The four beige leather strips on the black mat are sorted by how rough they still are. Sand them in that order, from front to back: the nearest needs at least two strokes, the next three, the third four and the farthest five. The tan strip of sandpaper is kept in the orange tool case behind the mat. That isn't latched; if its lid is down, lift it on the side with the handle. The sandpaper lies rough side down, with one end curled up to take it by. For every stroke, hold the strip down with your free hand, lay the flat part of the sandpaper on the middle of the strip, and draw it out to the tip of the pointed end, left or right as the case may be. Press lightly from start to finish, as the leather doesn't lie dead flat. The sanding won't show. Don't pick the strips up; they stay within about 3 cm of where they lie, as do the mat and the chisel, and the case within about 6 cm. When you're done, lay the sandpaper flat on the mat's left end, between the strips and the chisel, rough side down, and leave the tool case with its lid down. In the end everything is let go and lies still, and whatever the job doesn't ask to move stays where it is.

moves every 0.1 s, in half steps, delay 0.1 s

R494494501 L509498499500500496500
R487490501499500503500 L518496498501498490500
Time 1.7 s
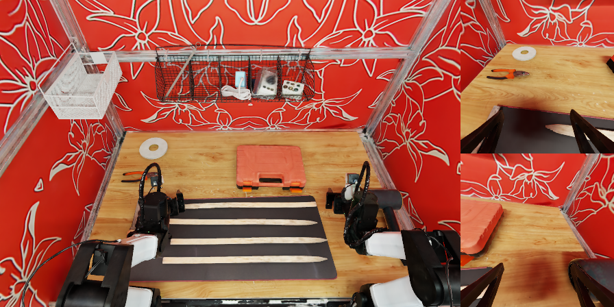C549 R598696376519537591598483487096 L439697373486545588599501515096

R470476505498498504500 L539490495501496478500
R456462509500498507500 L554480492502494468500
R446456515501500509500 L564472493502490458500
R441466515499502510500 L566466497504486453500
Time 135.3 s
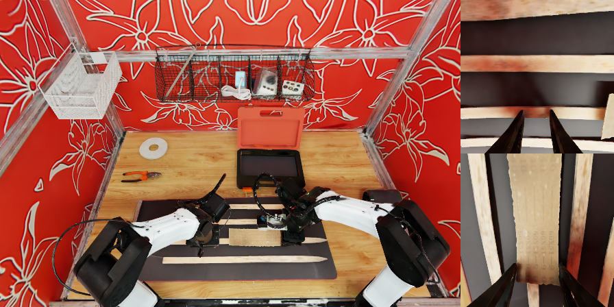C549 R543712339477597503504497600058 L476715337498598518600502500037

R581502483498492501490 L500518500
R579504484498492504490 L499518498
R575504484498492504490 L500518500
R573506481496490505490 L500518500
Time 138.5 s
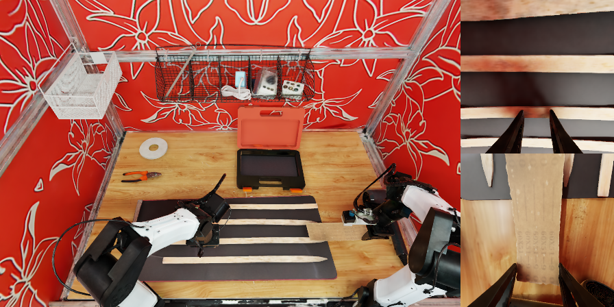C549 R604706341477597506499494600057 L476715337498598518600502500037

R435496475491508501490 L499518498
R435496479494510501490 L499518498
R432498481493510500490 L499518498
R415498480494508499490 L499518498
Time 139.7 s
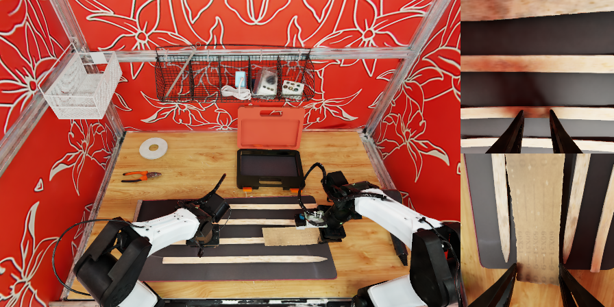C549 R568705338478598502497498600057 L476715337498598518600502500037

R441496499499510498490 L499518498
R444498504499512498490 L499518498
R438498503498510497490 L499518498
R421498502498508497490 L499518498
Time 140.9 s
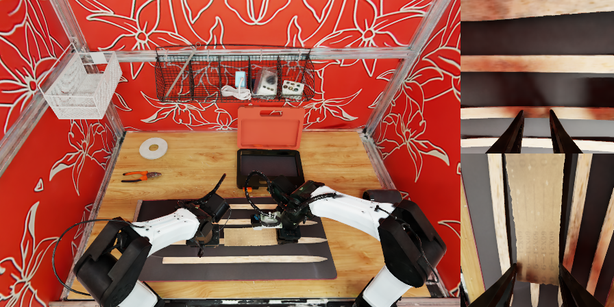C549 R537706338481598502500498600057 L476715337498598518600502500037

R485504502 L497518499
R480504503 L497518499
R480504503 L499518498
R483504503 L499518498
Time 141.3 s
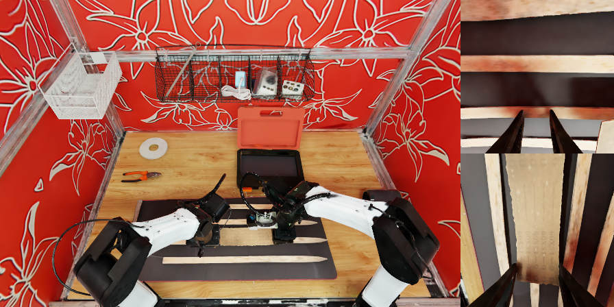C549 R534707338481598502500498600057 L476715337498598518600502500037

R485504502 L499518498
R485504502 L499518498
R489502502 L499518498
R497500502 L499518498
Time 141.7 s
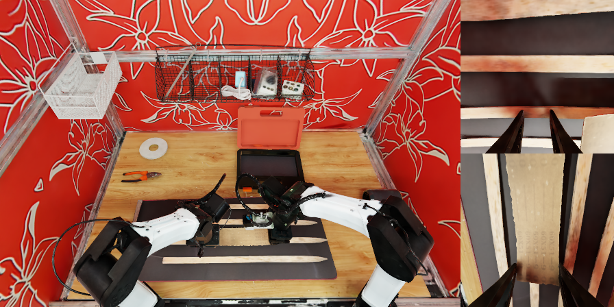C549 R531708338481598502501498600057 L476715337498598518600502500037

R501500502 L499518498
L499518498
L499518498
L499518498
L499518498
L499518498
R502508503494502494490 L499518498
R502516503490502487490 L499518498
R508522502491502489490 L499518498
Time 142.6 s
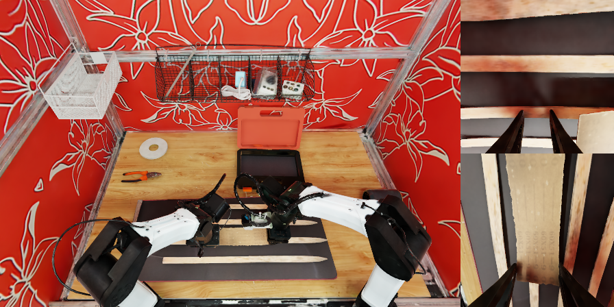C549 R530708339482598501501499600057 L476715337498598518600502500037

R517524494492502491490 L499518498
R529518489494500494490 L499518498
R535518488495500496490 L499518498
R549516488495500496490 L499518498
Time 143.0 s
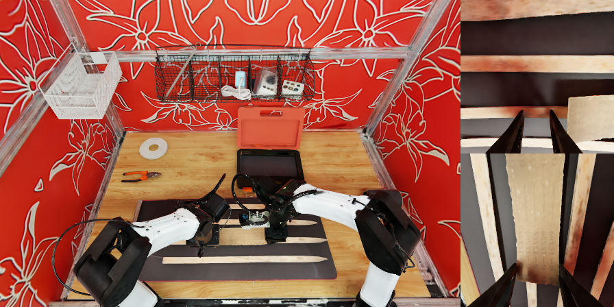C549 R530710339485599499502501600057 L476715337498598518600502500037

R556510491 L499518498
R564500493 L499518498
R578498489500496496490 L499518498
R581498487500494496490 L499518498
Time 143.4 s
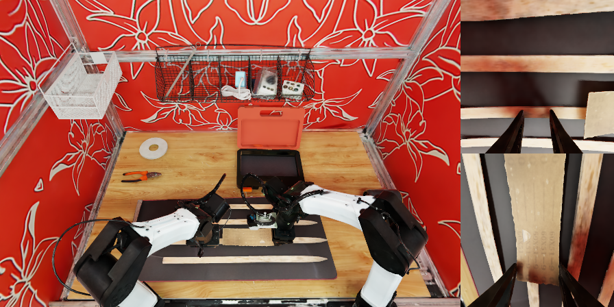C549 R537712339485599498504503600057 L476715337498598518600502500037

R580498485501494497490 L499518498
R579500484500492500490 L497518499
R579500484500492500490 L499518498
R576502486499490503490 L499518498
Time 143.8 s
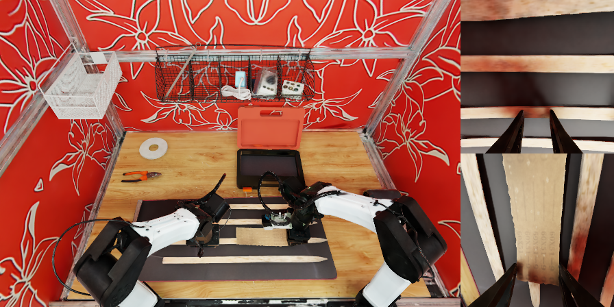C549 R549713339485599498506503600057 L476715337498598518600502500037

R573502488500490504490 L499518498
R571504486499490503490 L499518498
R569502485500490504490 L499518498
R567502487499488503490 L499518498
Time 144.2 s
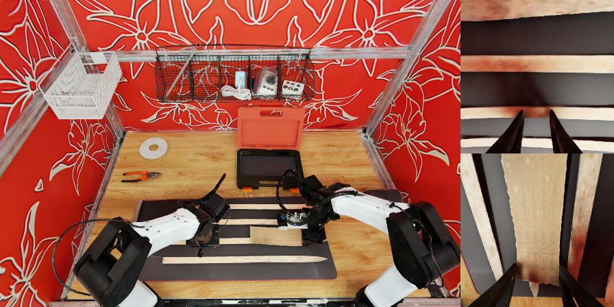C549 R561713339484599498506503600057 L476715337498598518600502500037

R569502485499488503490 L499518498
R566502485498488501490 L499518498
R567500479498488501490 L499518498
R568500477497488499490 L499518498
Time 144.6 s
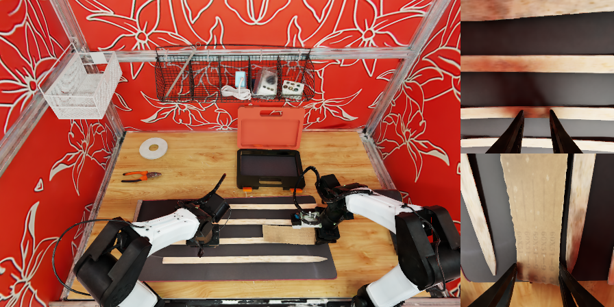C549 R571714341483599500506502600057 L476715337498598518600502500037

R569502474497488499490 L499518498
R569502474496488500490 L497518499
R567502472496488500490 L497518499
R567502472494488499490 L499518498
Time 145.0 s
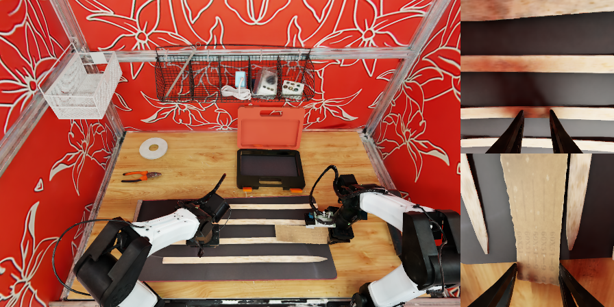C549 R582714341483599501507500600057 L476715337498598518600502500037

R565502471494488499490 L499518498
R562504471493488500490 L499518498
R563504473493488500490 L499518498
R561502474491488501490 L499518498
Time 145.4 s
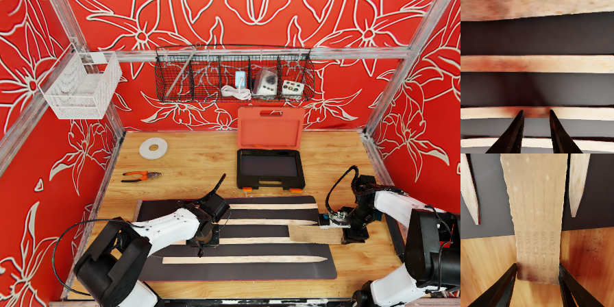C549 R594714341484599502507499600057 L476715337498598518600502500037

R561502476492488503490 L499518498
R561500481494488501490 L499518498
R558500480494488501490 L499518498
R548496479492488503490 L499518498
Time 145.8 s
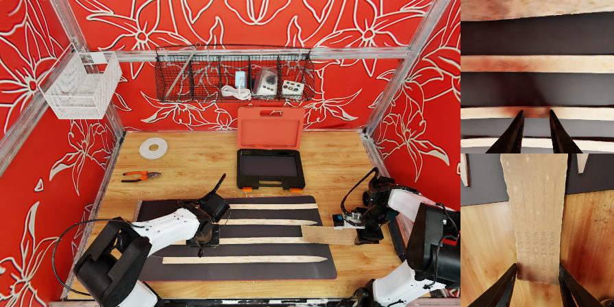C549 R605714341485599502506499600057 L476715337498598518600502500037

R538492478492488503490 L499518498
R518476477490490504490 L499518498
R503464475492490505490 L499518498
R490456473490492506490 L499518498
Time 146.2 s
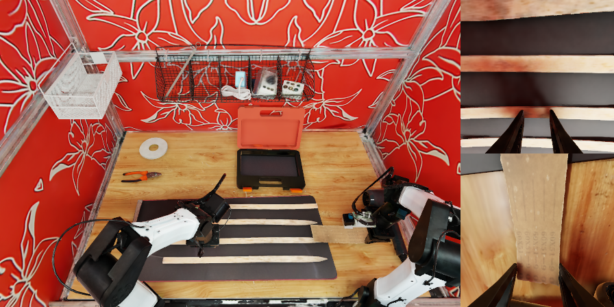C549 R612713342486599502504499600057 L476715337498598518600502500037

R485452472492494505490 L499518498
R463460471493496504490 L499518498
R444472474492496503490 L499518498
R419484473492498503490 L499518498
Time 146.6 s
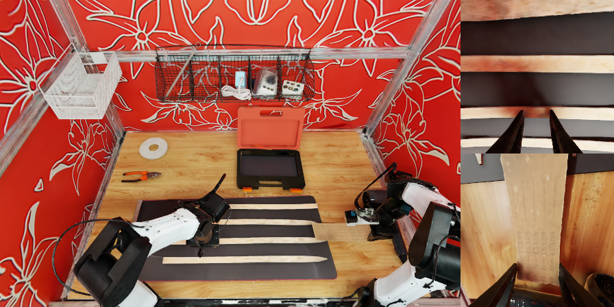C549 R611707342486599501502499600057 L476715337498598518600502500037

R406492469489500502490 L499518498
R402496467489504502490 L499518498
R432496470491508501490 L499518498
R434496470491510501490 L499518498
